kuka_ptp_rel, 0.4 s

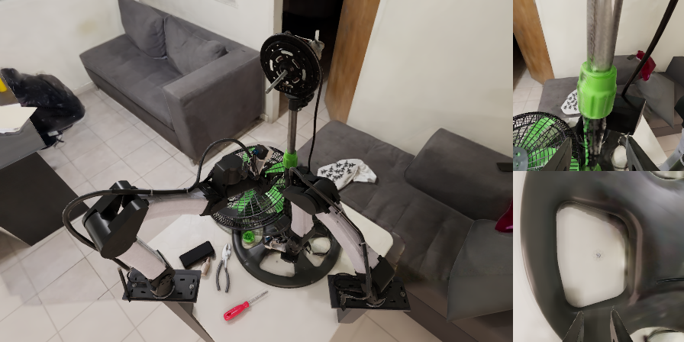R joints 44 150 50 18 -5 -29, 206 -83 84, 4 19 -98, 96 -27 -1, 21. L joints -45 85 43 28 8 -1, 306 -23 526, 59 -77 -24, -78 -62 6, 45. Camera -247 -6 1200, 63 5 -78, 4 -100 -3

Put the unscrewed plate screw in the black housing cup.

R: PTP_REL {A1 1.26, A2 4.50, A3 4.60, A4 -0.45, A5 0.34, A6 2.57}
R: GRIP(22.5)
L: PTP_REL {A1 1.24, A2 -0.51, A3 1.18, A4 3.20, A5 1.78, A6 0.06}
L: GRIP(45.7)
